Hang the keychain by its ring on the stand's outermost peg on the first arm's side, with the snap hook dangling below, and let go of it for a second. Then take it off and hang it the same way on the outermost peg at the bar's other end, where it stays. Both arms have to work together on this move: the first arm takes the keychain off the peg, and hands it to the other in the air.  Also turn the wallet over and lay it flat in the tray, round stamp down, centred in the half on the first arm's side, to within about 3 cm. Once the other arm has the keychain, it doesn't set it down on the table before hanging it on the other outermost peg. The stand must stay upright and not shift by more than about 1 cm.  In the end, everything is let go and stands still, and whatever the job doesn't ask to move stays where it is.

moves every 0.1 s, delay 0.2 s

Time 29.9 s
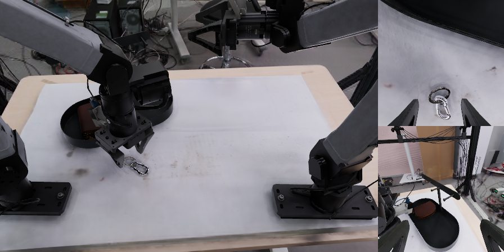C545 R501574403402510519520504598092 L465632356501600499568500573056

L500507499
L501507500
L501507499
L501505499
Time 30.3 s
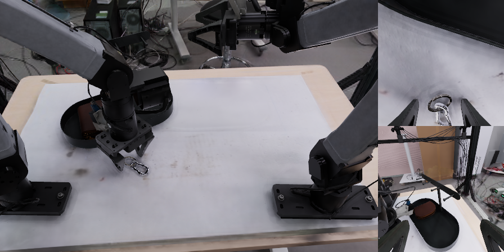C545 R501574403402510519520504598092 L465635356501600499568500574056

L500505499
L499505499
L499505499
L499505499
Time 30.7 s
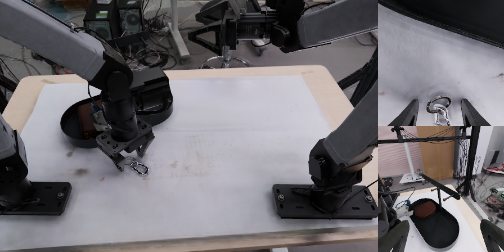C545 R501574403402510519520504598092 L465635356502600500567499574056

L499505498
L499505499
L499505499
L499505498499500501460
L499505498499500501460
L497505498499500502473
L497505498499500502482
L497505498499500502482
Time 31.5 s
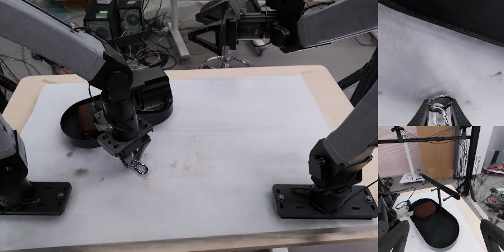C545 R501574403402510519520504598092 L466635356503600500567498574028

L497505498499500502482
L497505498
L497505498
L497505498
L497505498
L497505498
L497505498
L497505498
L497505498
L497495498
L496486498
L497474500503503503490
L502464504508505502490
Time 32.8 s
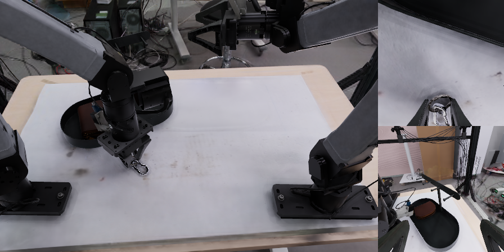C545 R501574403402510519520504598092 L465635356501600499567500574028

L508455512516509501490
L507452515522512503490
L499452517525513505490
L494452520527513506490
